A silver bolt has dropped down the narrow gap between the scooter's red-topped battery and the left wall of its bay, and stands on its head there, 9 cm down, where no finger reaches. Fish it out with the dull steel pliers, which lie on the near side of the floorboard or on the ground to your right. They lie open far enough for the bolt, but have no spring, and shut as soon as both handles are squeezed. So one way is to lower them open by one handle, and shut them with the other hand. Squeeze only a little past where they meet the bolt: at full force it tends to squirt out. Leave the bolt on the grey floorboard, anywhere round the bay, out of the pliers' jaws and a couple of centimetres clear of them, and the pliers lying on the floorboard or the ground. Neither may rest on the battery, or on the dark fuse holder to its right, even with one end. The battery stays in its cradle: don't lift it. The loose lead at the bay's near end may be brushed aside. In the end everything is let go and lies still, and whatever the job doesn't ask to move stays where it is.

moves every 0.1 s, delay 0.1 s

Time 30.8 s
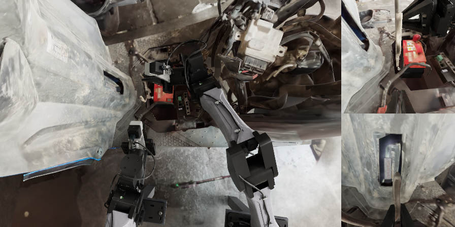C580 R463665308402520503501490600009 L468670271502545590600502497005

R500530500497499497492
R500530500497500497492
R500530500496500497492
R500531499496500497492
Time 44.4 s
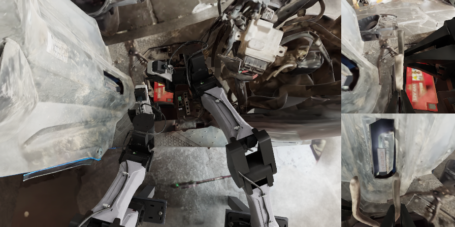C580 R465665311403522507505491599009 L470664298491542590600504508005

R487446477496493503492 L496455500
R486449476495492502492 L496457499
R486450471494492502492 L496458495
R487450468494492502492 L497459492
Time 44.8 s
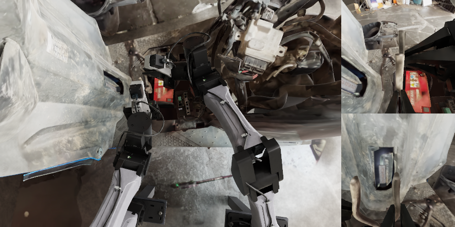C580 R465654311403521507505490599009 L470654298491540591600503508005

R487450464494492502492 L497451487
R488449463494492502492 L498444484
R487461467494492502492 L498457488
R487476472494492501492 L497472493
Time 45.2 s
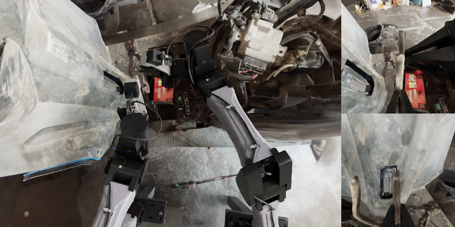C580 R465640307402520507505489599009 L470640294492541591600504508005

R487491476494492500492 L496487498
R488498478493492500492 L497493500
R487496479495492501492 L498491501
R487494480496492502492 L498490501
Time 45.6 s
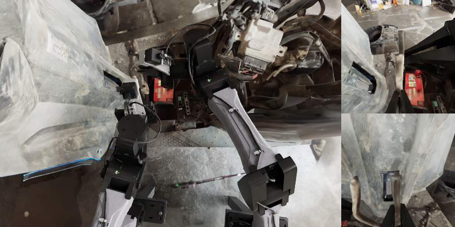C580 R465640306403521507505491599009 L470639293491542590600504507005

R487493480496492502492 L498489501503499500500
R487493480496492502492 L497490501
R487494465496492502492 L498490489503499500500
R488493450496492502492 L498490476503499500500
R488493442496492502492 L497489470503498500500
R486489438497491502492 L495486465506497499500
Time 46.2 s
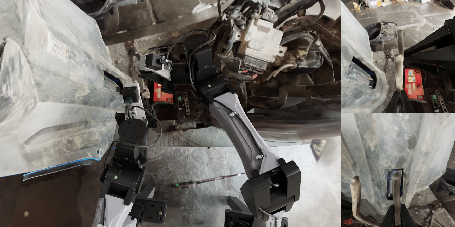C580 R466640298403522508506492600009 L471639285493544589600505506005

R484489437498491503492 L495488463506497499500
R484495438497491502492 L495492465505496499500
R485497436496491502492 L494494463504496499500
R486498436496491502492 L495495463504496499500
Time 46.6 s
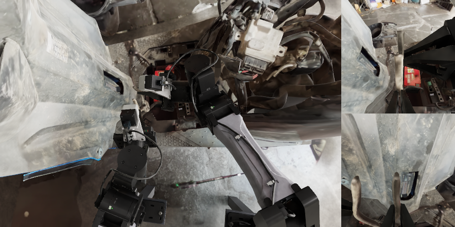C580 R466638287403522508506491599009 L471637274492543590600505506005

R486500438496491502492 L495497465504496499500
R485507442496491502492 L494504467504496499500
R485513448496491502492 L494509472504496499500
R486517457495491501492 L494511481503496499500
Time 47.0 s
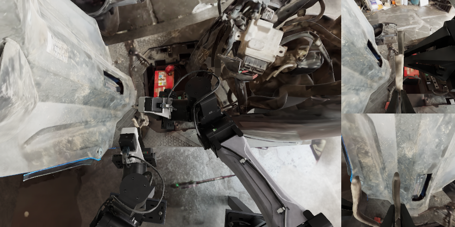C580 R466638274402521508506490599009 L471638261493541591600505506005

R486518463496491501492 L495512486502496498500
R487515466497492501492 L496511489503496498500
R488515467497492501492 L496511490504496498500
R488513469497492501492 L496509492504497498500
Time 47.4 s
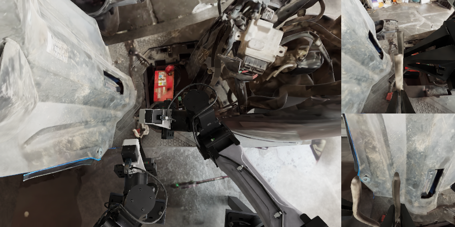C580 R465643269403521507505492600009 L470643256492542590600506506005

R487511472498492502492 L496507495504497497500
R488510474498492502492 L497506496504497497500
R489510475498492502492 L498506497504497497500
R489508476497492501492 L498504498504497498500
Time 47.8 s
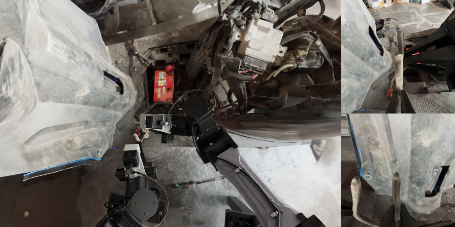C580 R465646267402521507505492600009 L470645255491541591600506507005

R489509478497493501492 L497505499503498498500
R489510478497493501492 L497506500503498498500
R489510479497493501492 L498506500503498498500
R489509479497492501492 L499504501503499498500
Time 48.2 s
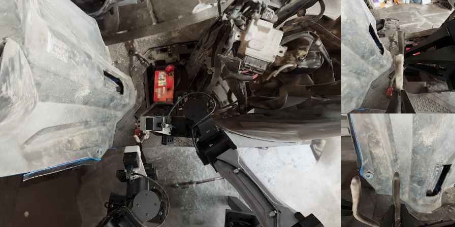C580 R465647267402521507506491599009 L470647254491541591600506508005

R489506479497492501492 L498502501503498498500
R489506480497492501492 L499502501503499498500
R490506480497492501492 L499502501502499498500
R490506480497492501492 L499502501502499498500
R490506480497492501492 L499502501502499498500
R490506480497492501492 L500502501502499498500
R490506480497492501492 L500502501502499498500
R490508480497492501492 L499504501502499499500
R490510480497492501492 L499506501502499499500
R490512480497492501492 L499507501502499499500
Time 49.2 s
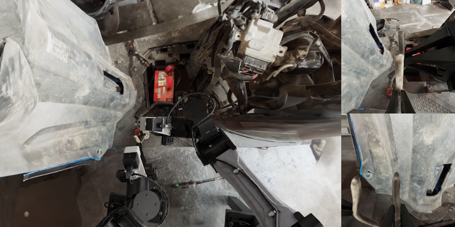C580 R465647267402521507506491599009 L470647254491540591600505508005

R490513480496492501492 L499509501
R490513480496492501492 L499508501
R490513480496491501492 L499508501
R489513479496491501492 L499508500
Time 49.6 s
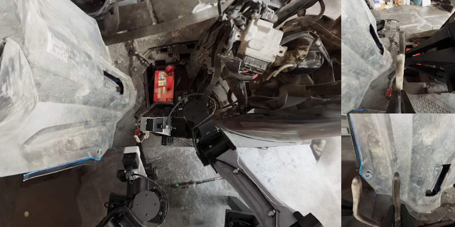C580 R465647267402520508506490599009 L470647254491540591600504509005

R489513479495491500492 L499508500
R489513479495491500492 L499508500
R489513479495491500492 L499508500
R489513479495491500492 L499508500
R489513479495491500492 L499508500
R492513484496493500492 L499508499
R495512490497495500492 L499507498
R497510494498497500492 L499505497
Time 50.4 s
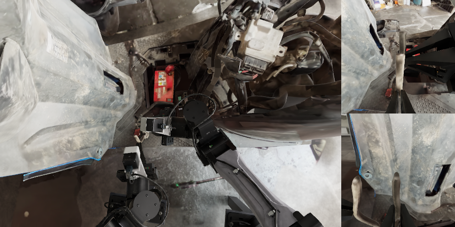C580 R465647267402520508506490599009 L470647254490539591600504509005

R499509498499498500492 L499504495
R500508500500499500492 L499501492
R501506501 L499499490
R501503502 L499496488
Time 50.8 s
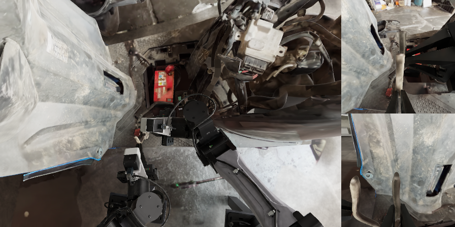C580 R465648266402520506504491599009 L470647253489538592599505510005

R501500504 L499492487
R501494507501503499492 L499490487
R501488509502504499492 L495491489
R500486511503505499492 L492496491500497501500
